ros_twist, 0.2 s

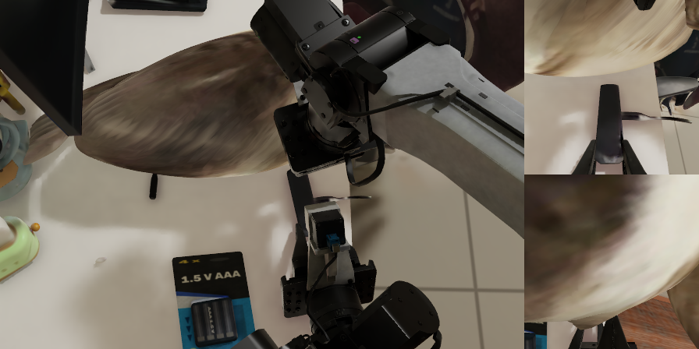R 372 -88 110, 22 -4 -97, 11 -99 6, 0. L 307 -65 12, 93 0 -38, 0 -100 -2, 24. Camera 98 34 727, 38 -7 -92, -19 -98 0

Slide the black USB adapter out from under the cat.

right_twist: {linear: {x: -0.039, y: 0.028, z: -0.016}, angular: {x: 0.08, y: 0.16, z: 0.08}}
right_gripper: {position: 0.000}
left_twist: {linear: {x: -0.072, y: 0.006, z: 0.015}, angular: {x: 0.00, y: 0.00, z: 0.01}}
left_gripper: {position: 0.000}
